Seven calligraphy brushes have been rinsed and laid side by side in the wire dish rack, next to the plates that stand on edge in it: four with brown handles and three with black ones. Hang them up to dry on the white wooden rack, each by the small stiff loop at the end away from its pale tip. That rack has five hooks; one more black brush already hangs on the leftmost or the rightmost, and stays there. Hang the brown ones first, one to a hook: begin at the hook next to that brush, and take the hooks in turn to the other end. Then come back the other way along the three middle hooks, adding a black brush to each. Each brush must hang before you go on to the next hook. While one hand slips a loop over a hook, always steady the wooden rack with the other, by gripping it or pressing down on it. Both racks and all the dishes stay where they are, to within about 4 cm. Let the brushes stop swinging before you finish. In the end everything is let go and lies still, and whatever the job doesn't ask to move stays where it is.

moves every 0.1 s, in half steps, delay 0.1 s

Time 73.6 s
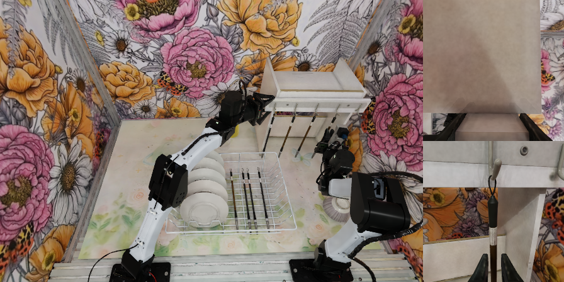C550 R618662397520482596598501480015 L558636409589506544504400504060

R438528444457484515500
R436558455442482520500
R436586455431482523500
R436596455427482522500
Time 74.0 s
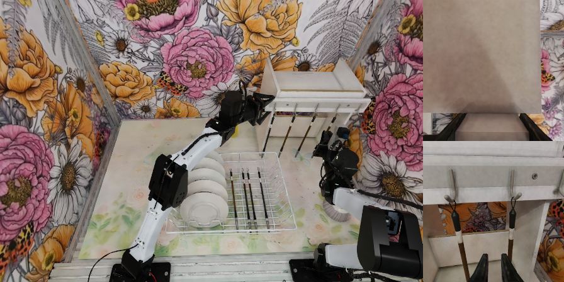C550 R609657389514493599599503486015 L558636409589506544504400504060

R435586454428482523500
R434574451431482523500
R433570446434482522500
R431570440434482522500
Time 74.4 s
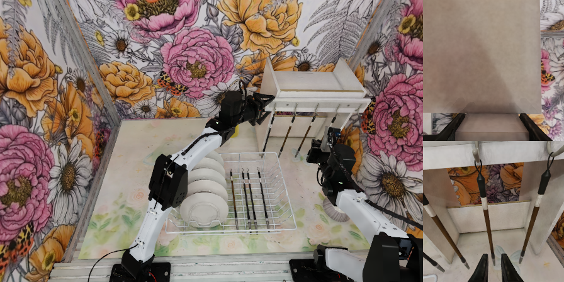C550 R599664384506521598599508493015 L558636409589506544504400504060

R430568435434482522500
R431562433434482522500
R432556428436484523500
R432556428436484523500
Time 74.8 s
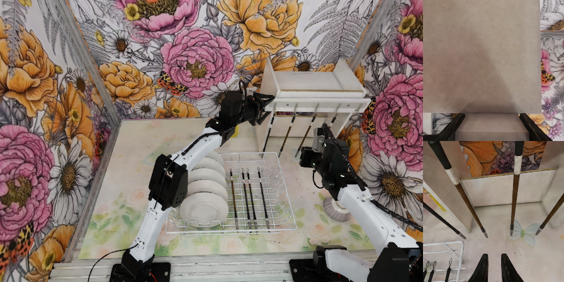C550 R589669377494546588599515498015 L558636409589506544504400504060

R430560427434484522500
R422566429432484521500
R416564430435484520500
R436552441447488516500
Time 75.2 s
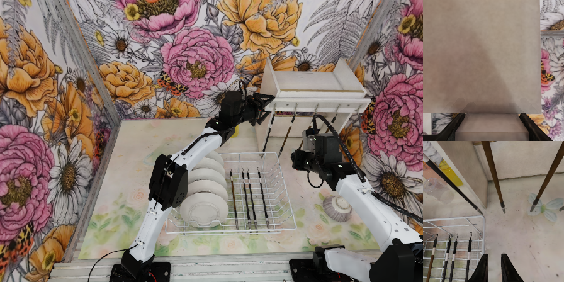C550 R578673371483566573597523502015 L558636409589506544504400504060

R436546448454490513500
R430542453456492513500
R416542457455490514500
R412542459455492514500
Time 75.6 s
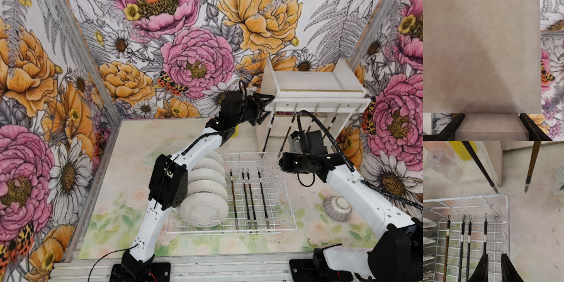C550 R566678367475577558596528504015 L558636409589506544504400504060

R416542461456494513500
R416538461458494511500
R443530464466496509500
R444532465466498509500
